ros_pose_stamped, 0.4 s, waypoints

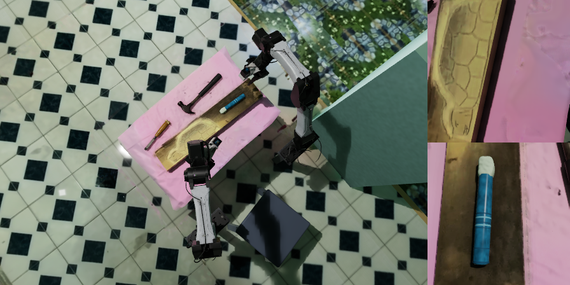R 379 -281 163, 3 62 -78, 100 -5 1, 38. L 248 110 224, 29 -29 -91, -95 -16 -25, 46. Camera 77 201 1420, 15 -14 -98, -67 -74 0
right_pose: {position: {x: 0.3790, y: -0.2806, z: 0.1633}, orientation: {x: -0.683, y: -0.652, z: -0.240, w: 0.225}}
right_gripper: {position: 0.0383}
left_pose: {position: {x: 0.2476, y: 0.1104, z: 0.2236}, orientation: {x: 0.734, y: -0.647, z: 0.207, w: 0.013}}
left_gripper: {position: 0.0456}

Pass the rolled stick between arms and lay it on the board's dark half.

finished: true
